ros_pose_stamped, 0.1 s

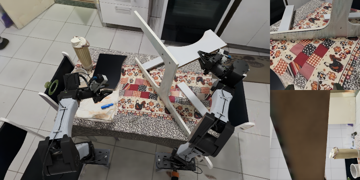R 435 -290 348, 75 66 3, 0 5 -100, 14. L 302 141 203, 46 -79 -40, -87 -50 -1, 44. Camera -103 -14 925, 49 2 -87, 6 -100 1
right_pose: {position: {x: 0.4350, y: -0.2902, z: 0.3480}, orientation: {x: -0.629, y: 0.295, z: -0.284, w: 0.660}}
right_gripper: {position: 0.0139}
left_pose: {position: {x: 0.3015, y: 0.1407, z: 0.2025}, orientation: {x: 0.724, y: -0.420, z: 0.475, w: 0.271}}
left_gripper: {position: 0.0439}

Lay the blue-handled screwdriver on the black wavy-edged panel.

right_pose: {position: {x: 0.4349, y: -0.2904, z: 0.3480}, orientation: {x: -0.629, y: 0.295, z: -0.285, w: 0.660}}
right_gripper: {position: 0.0083}
left_pose: {position: {x: 0.2962, y: 0.1562, z: 0.1871}, orientation: {x: 0.701, y: -0.456, z: 0.479, w: 0.267}}
left_gripper: {position: 0.0446}
